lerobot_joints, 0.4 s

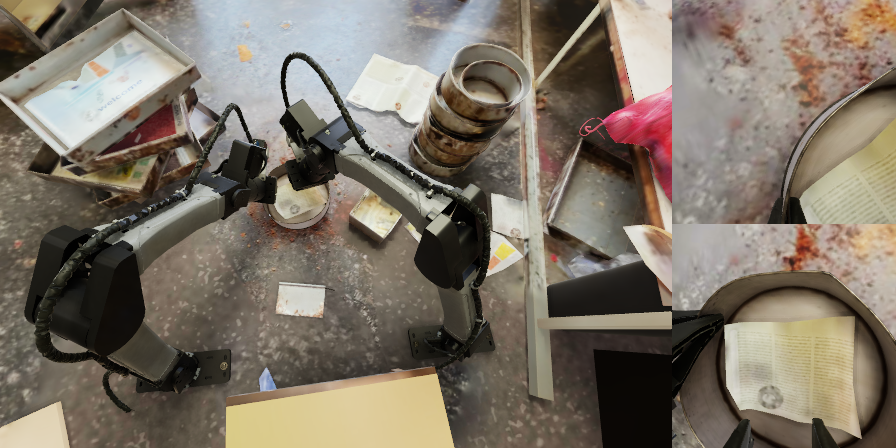R joints 37 126 114 -56 -8 20, 399 19 115, 21 33 -92, 34 -91 -24, 35. L joints -26 110 72 -20 -6 -12, 425 115 57, 51 -15 -84, -24 -97 3, 5. Camera 52 -14 714, 36 -7 -93, -10 -99 3
{"right_j1.pos": 37.1, "right_j2.pos": 125.8, "right_j3.pos": 113.7, "right_j4.pos": -56.0, "right_j5.pos": -7.6, "right_j6.pos": 20.4, "right_grip.pos": 38, "left_j1.pos": -26.5, "left_j2.pos": 110.0, "left_j3.pos": 71.8, "left_j4.pos": -20.0, "left_j5.pos": -5.7, "left_j6.pos": -11.7, "left_grip.pos": 5}

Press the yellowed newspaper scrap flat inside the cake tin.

{"right_j1.pos": 37.0, "right_j2.pos": 122.6, "right_j3.pos": 114.1, "right_j4.pos": -56.7, "right_j5.pos": -7.9, "right_j6.pos": 19.2, "right_grip.pos": 38, "left_j1.pos": -26.4, "left_j2.pos": 111.7, "left_j3.pos": 70.2, "left_j4.pos": -20.1, "left_j5.pos": -7.0, "left_j6.pos": -11.5, "left_grip.pos": 0}
